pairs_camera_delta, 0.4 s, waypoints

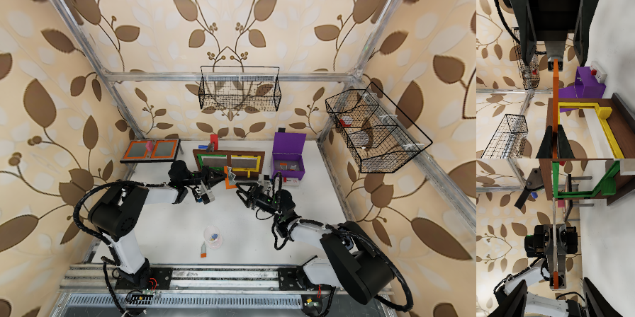R 4 123 692, -86 -39 33, 0 64 77, 56. L -58 78 731, 100 -5 5, 0 63 77, 4. Camera 801, 0 -63 -78

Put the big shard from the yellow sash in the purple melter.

R: position x=-23 y=-14 z=+11 rotation rx=+0.7 ry=+0.3 rz=+0.6 grip=+1 | L: position x=+0 y=+0 z=+0 grip=-4
